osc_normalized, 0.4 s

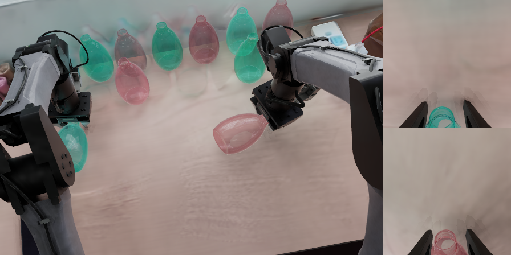R 396 -157 23, 13 11 -98, -92 -35 -16, 45. L 486 310 22, 4 17 -98, -5 -98 -17, 46. Camera -8 13 706, 52 1 -85, -15 -98 -11

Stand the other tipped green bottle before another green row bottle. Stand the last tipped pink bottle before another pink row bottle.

[0.002, 0.005, 0.004, 0.000, 0.000, 0.000, 0.02, 0.006, -0.001, 0.006, 0.000, 0.000, 0.000, 0.01]
